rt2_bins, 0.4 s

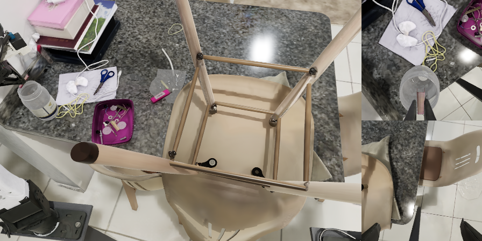R 276 -438 315, 50 2 -87, 2 -100 -1, 92. L 340 533 180, 33 -28 -90, -70 -71 -4, 8. Camera -93 -4 707, 53 10 -84, 11 -99 -5

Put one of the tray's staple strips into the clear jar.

0 128 128 128 128 128 128 0 128 128 128 129 128 128 247
